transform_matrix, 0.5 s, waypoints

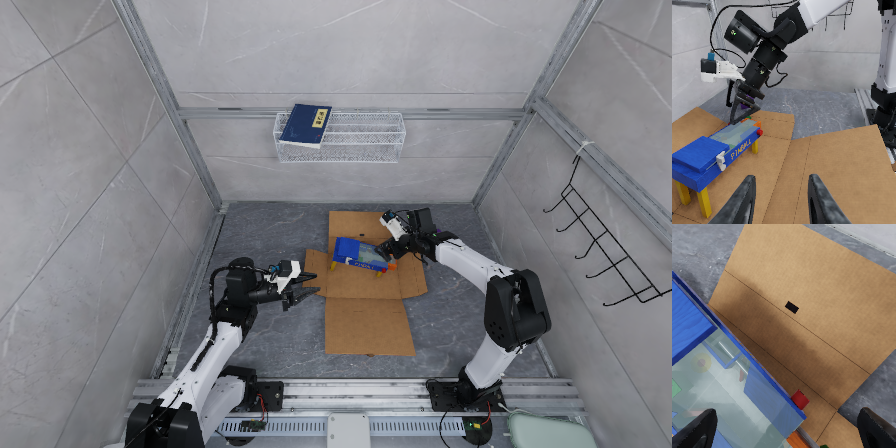R 433 -118 125, 51 44 -74, 63 -78 -4, 92. L 225 117 238, 25 -96 -10, -97 -24 -3, 35. Camera -114 64 889, 64 -1 -77, 0 -100 1
right matrix: 0.591 0.625 0.510 0.433 0.441 -0.780 0.444 -0.118 0.675 -0.037 -0.737 0.125; gripper: 0.092
left matrix: -0.003 -0.969 0.245 0.225 -0.106 -0.243 -0.964 0.117 0.994 -0.029 -0.102 0.238; gripper: 0.035

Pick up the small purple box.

right matrix: 0.619 0.272 0.736 0.456 0.172 -0.962 0.212 -0.156 0.766 -0.005 -0.643 0.160
left matrix: 0.031 -0.983 0.180 0.215 -0.081 -0.182 -0.980 0.115 0.996 0.016 -0.085 0.238
